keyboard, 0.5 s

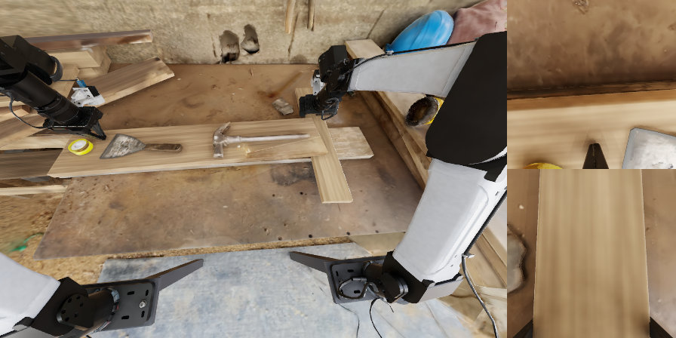R 246 418 460, 7 88 47, 100 -8 1, 80. L -455 383 292, -1 100 6, 100 1 4, 0. Camera 451, 3 90 44, 100 -4 0

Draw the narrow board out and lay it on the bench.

R> d48 r5 w7 i1 e2 l2 x41
